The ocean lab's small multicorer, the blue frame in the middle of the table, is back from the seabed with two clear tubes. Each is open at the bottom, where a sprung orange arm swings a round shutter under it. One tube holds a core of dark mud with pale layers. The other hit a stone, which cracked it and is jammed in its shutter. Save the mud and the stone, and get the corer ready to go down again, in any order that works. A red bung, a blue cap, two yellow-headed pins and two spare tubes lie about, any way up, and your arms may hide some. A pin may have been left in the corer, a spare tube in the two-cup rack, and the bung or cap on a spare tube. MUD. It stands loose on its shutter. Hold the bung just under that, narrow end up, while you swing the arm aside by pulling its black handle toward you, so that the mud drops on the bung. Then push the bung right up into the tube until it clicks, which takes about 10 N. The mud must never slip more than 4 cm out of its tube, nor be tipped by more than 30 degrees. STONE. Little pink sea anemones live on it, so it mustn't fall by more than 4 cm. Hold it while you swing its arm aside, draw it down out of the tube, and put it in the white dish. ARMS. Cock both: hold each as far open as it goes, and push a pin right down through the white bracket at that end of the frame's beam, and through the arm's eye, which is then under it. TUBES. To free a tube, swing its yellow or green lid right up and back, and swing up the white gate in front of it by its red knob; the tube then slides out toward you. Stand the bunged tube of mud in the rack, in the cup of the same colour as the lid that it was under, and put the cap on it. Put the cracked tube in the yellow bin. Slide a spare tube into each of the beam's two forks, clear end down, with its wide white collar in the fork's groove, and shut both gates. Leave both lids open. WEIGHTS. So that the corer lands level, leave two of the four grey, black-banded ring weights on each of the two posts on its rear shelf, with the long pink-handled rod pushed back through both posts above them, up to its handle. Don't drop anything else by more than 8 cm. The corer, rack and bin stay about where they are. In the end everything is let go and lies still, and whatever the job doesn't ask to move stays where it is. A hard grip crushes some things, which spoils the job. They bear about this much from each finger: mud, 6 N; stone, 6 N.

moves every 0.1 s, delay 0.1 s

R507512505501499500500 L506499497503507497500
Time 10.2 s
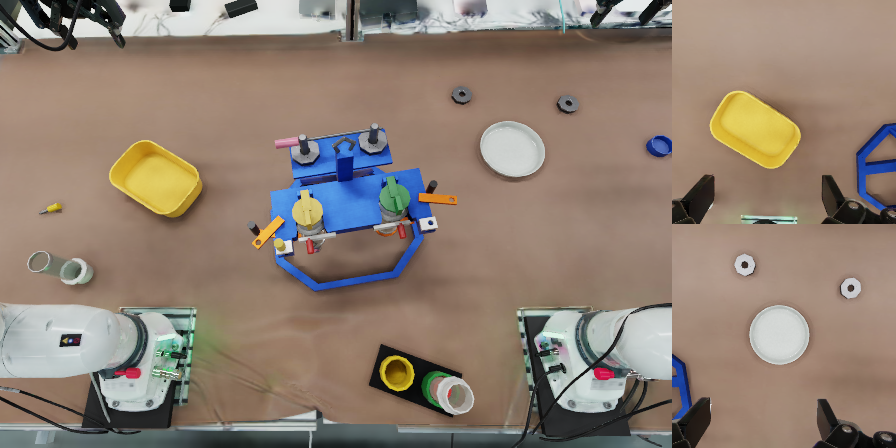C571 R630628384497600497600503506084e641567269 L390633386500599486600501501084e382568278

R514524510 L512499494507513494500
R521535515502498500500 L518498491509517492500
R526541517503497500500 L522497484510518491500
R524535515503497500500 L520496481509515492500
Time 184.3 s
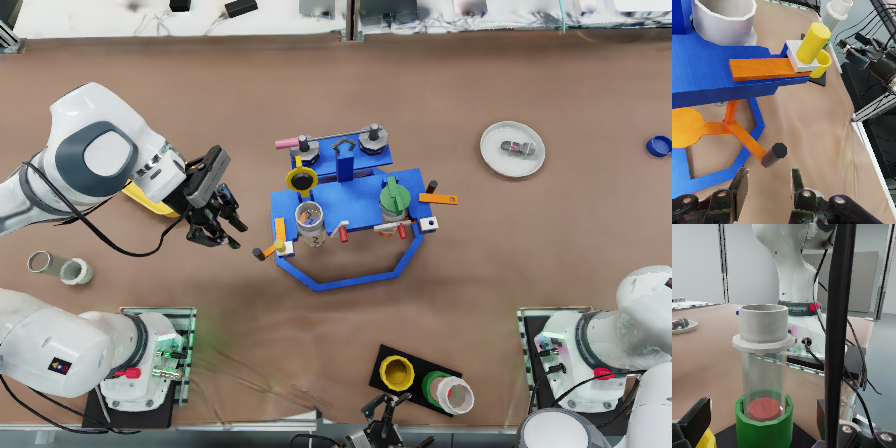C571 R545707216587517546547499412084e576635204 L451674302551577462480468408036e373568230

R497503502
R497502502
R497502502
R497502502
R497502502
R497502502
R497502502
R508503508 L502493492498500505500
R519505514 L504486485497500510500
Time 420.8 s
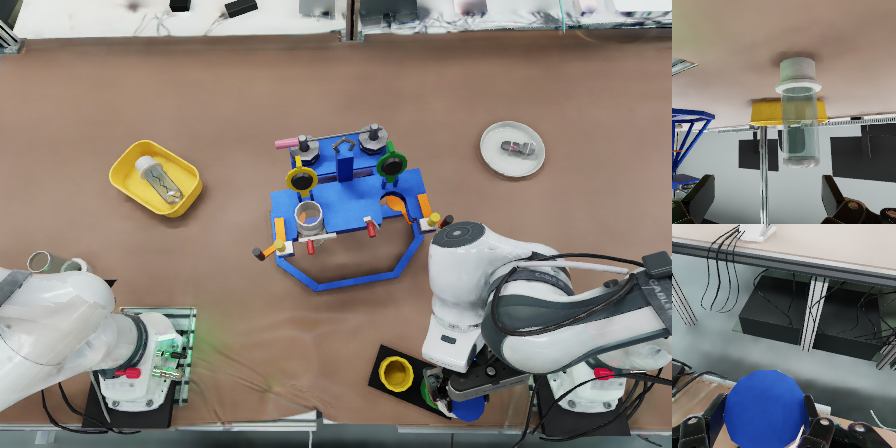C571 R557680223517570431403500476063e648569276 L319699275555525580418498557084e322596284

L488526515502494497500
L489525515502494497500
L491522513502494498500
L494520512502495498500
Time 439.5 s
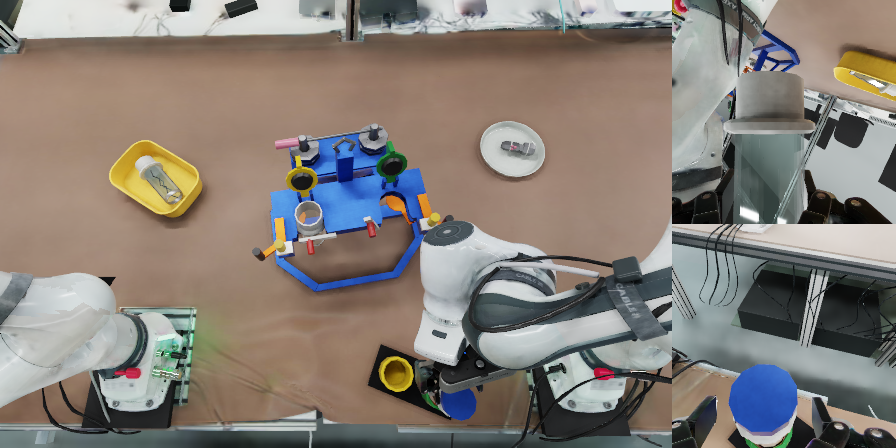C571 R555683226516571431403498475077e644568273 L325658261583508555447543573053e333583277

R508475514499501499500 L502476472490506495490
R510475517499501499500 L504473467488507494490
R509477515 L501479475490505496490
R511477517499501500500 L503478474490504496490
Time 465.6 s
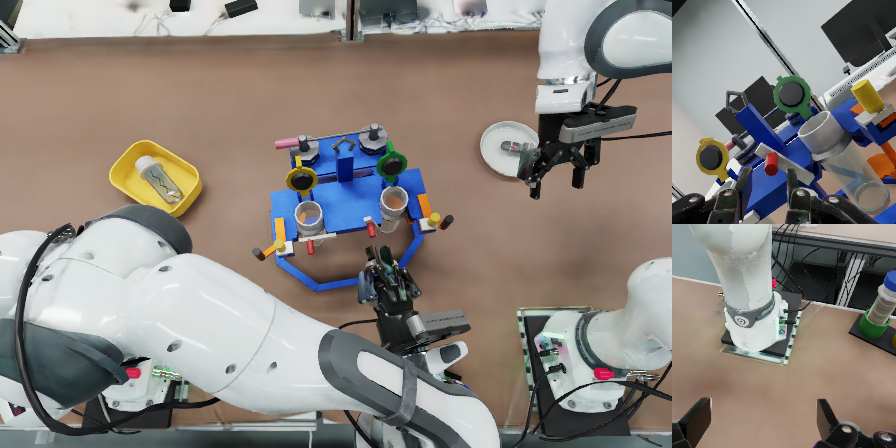C571 R609665317517571431403500476084e683587289 L519656292479507598577563512029e441592264

hold
L499501504
L498502508
L496502513
L495502515
L495501517
L496500517
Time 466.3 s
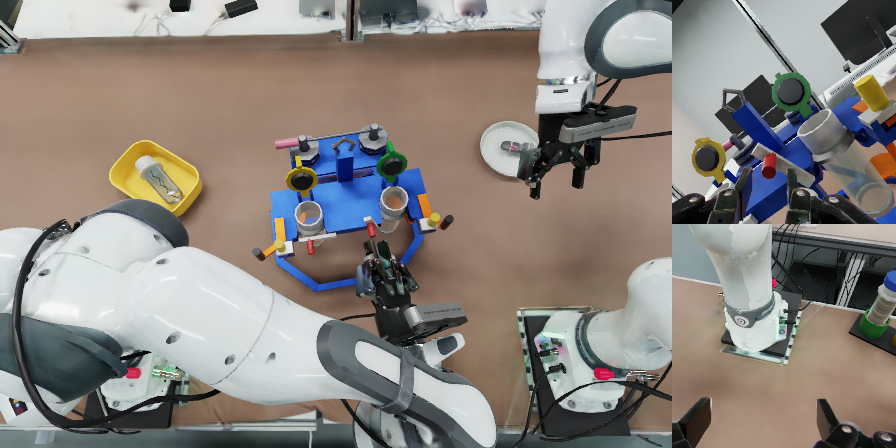C571 R609665317517571431403500476084e683587289 L518657296479508597577563512029e440592265

L499499516
L503499515
L511499511
L519500508
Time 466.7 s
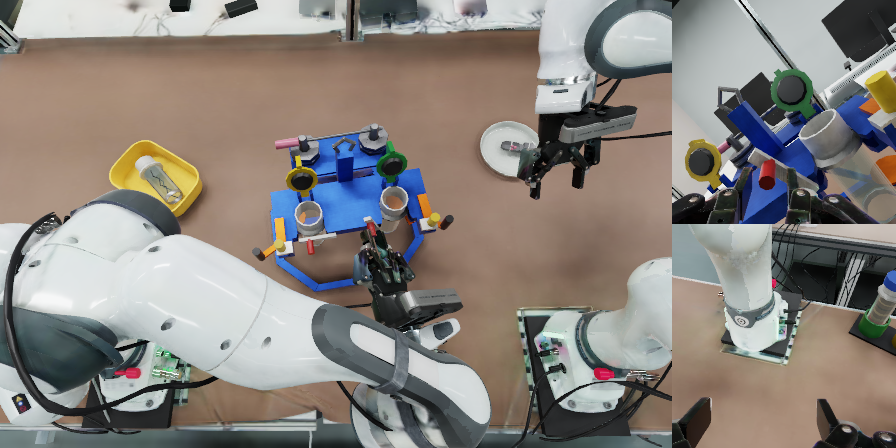C571 R609665317517571431403500476084e683587289 L517658300478509597577563512029e439591267

L526500507502501499500
L532500506503501499500
L536504506
L539509505
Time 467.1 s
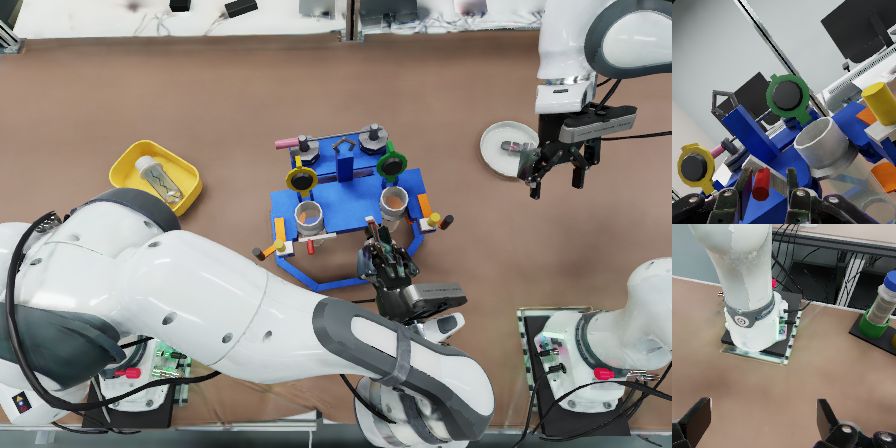C571 R609665317517571431403500476084e683587289 L521657302479509597578561511029e440592267

L538516504
L537522503
L534527502
L531528502
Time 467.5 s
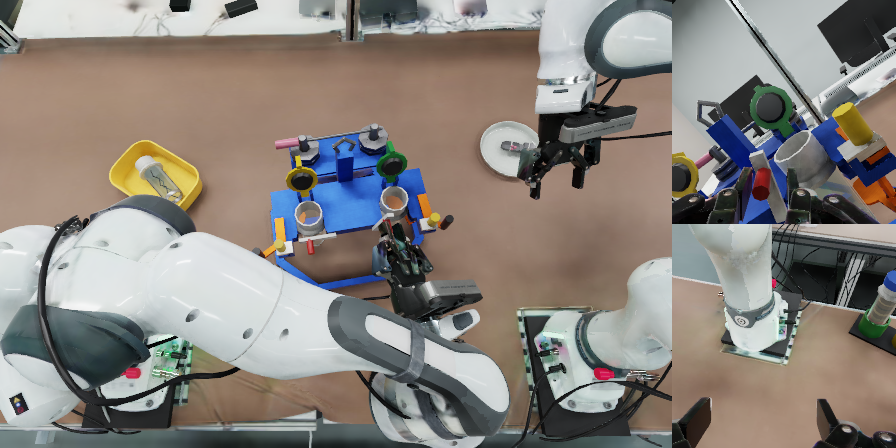C571 R609665317517571431403500476084e683587289 L527660303480509597579561511029e443596267

L525522501
L522519500503500502500
L519515500503500501500
L518513499503501501500
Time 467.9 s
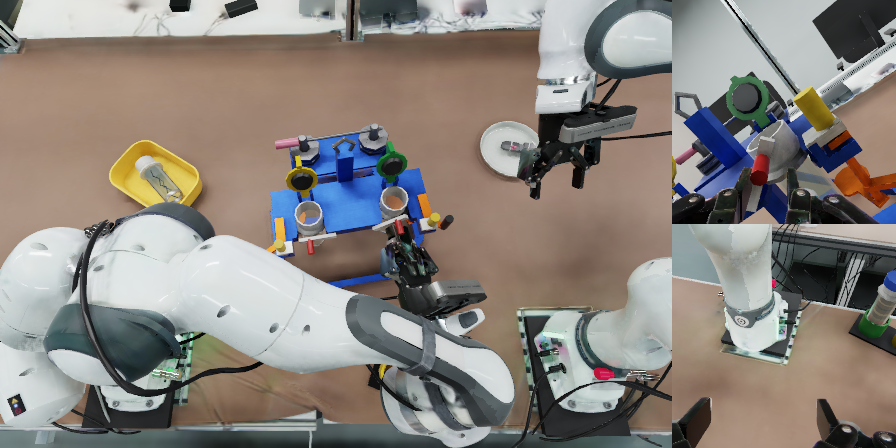C571 R609665317517571431403500476084e683587289 L530666304479510597578562510029e447601268

L517510499503501501500
L517510499504501501500
L517511500504501501500
L516512500504500501500
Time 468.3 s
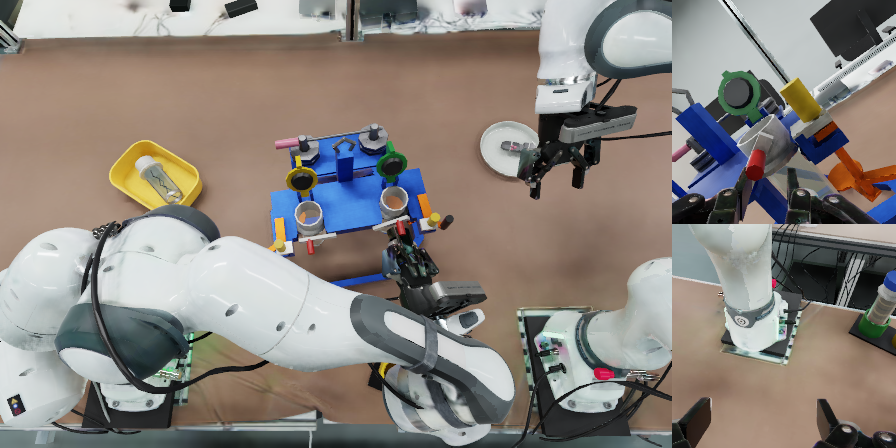C571 R609665317517571431403500476084e683587289 L531668304479511597578562510029e448603268

L516513500504500501500
L515510500504500500500
L515507499504500500500
L514504499505501500500
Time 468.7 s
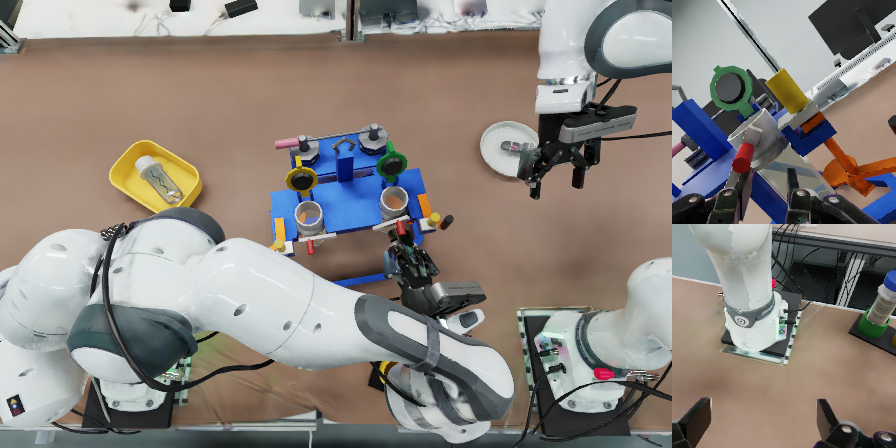C571 R609665317517571431403500476084e683587289 L532671304479511597577562510029e449605267

L513502499505501500500
L513502499505501500500
L512502499505500500500
L512502499505500500500
L512502500505500500500
L512503499505500500500
L512503499505500500500
L512503499504501500500e509513490
L512502499504501500500e509513490
L512502499504500500500
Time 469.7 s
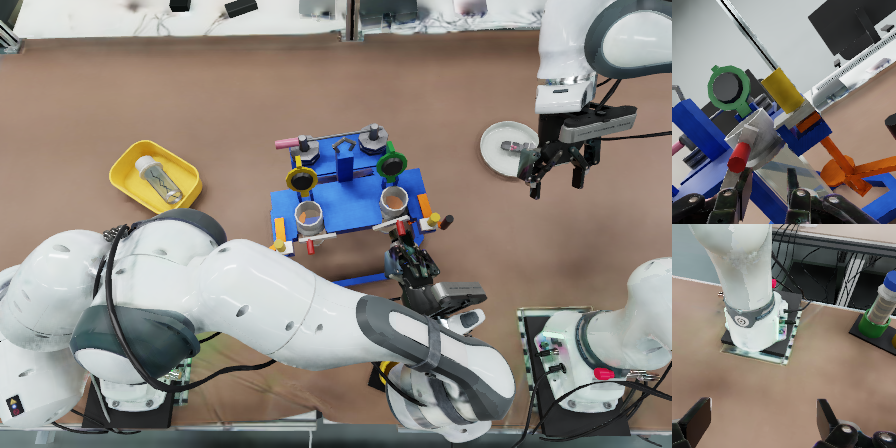C571 R609665317517571431403500476084e683587289 L533671304479511597578562510029e449605267

L510501499504500500500
L510500498504500500500
L510501498504500500500
L509501498504500500500
L509501499504500500500
L509501499504500500500
L509501499504500500500
L509501499504500500500
L510501498504500500500
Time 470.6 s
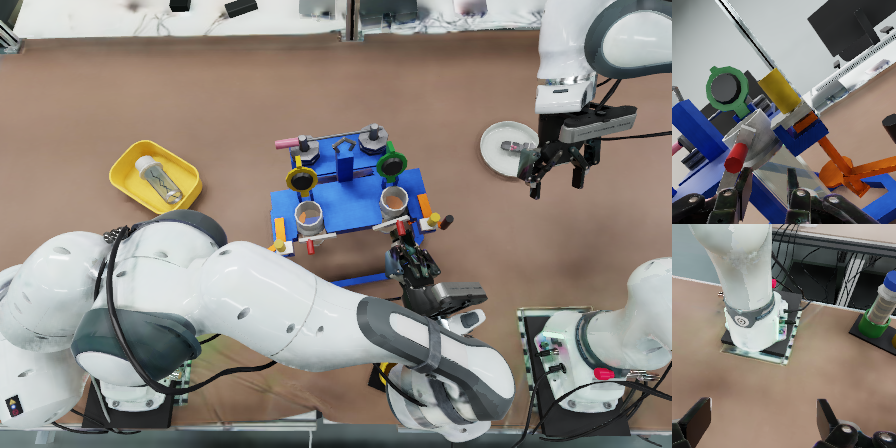C571 R609665317517571431403500476084e683587289 L533671304479510597578562510029e450606266

L509501498503500500500
L508502498
L506501500
L505501501
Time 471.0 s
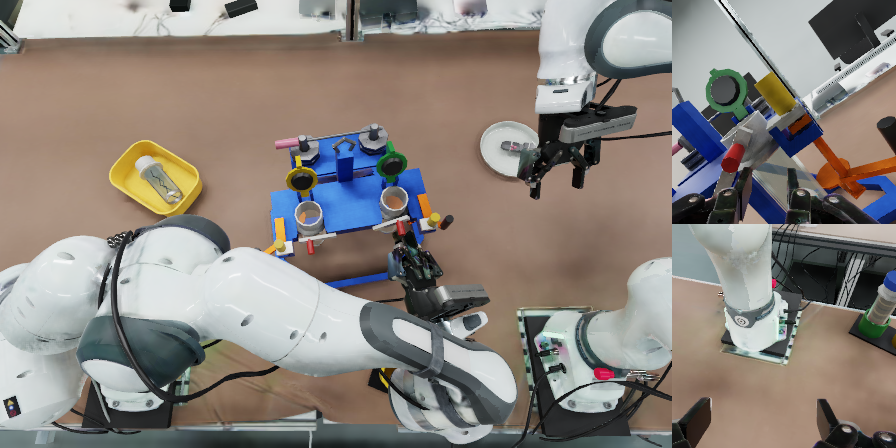C571 R609665317517571431403500476084e683587289 L534671303480509597578562511029e450606265

L504500501
L504500501
L504501501
L504501501
L504501501
L504501500
L504501500
L503501500
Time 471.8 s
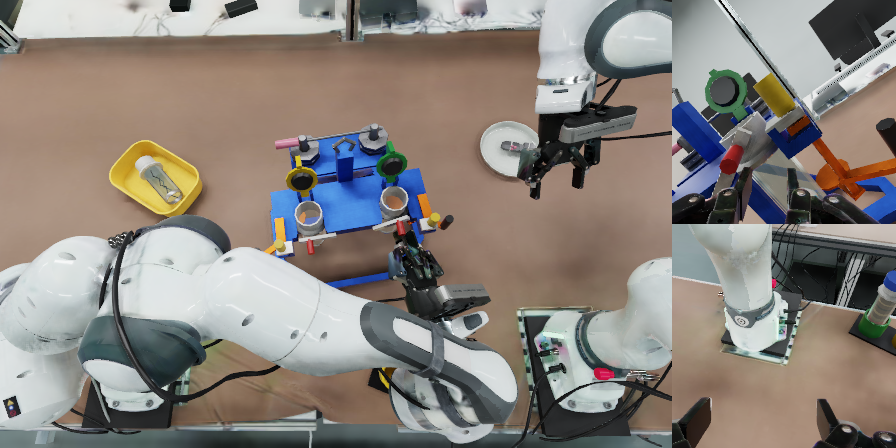C571 R609665317517571431403500476084e683587289 L535672303480509598578561511029e451607265

L503500500
L503499500
L502499500
L502499500
L502499500
L502499500
L502499499
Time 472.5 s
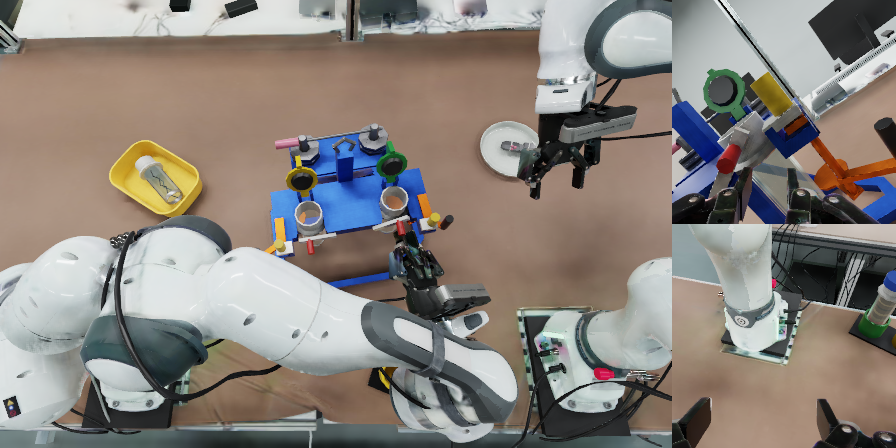C571 R609665317517571431403500476084e683587289 L535672304480509598578561511029e451607265

hold
hold
hold
L499498500
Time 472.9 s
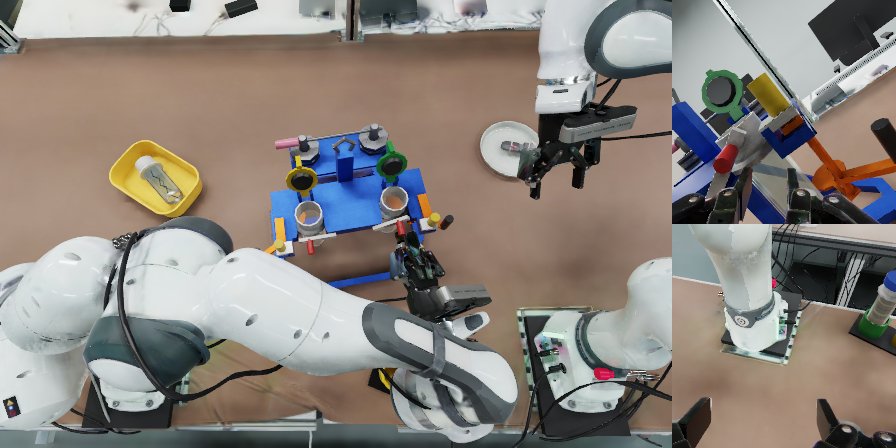C571 R609665317517571431403500476084e683587289 L535672303480508598578561511029e451608265

L500498500
hold
hold
hold
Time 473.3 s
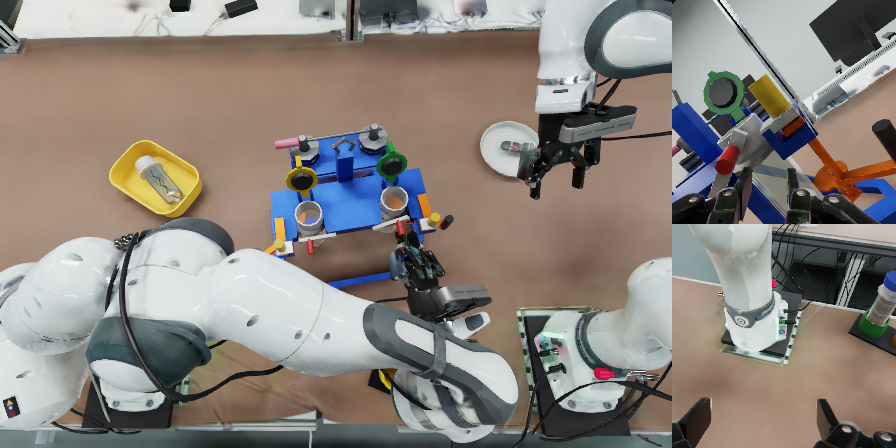C571 R609665317517571431403500476084e683587289 L535672303480508598578561511029e451608265

hold
L497494491
L495489483
L497489474
L500491467
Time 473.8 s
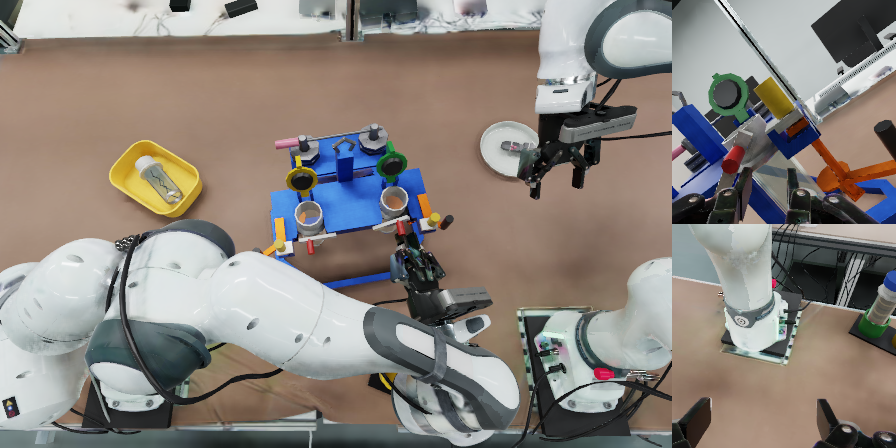C571 R609665317517571431403500476084e683587289 L535670301480506598578562513029e452608263

L500490469
L498489474
L496490480
L495490485497498500500
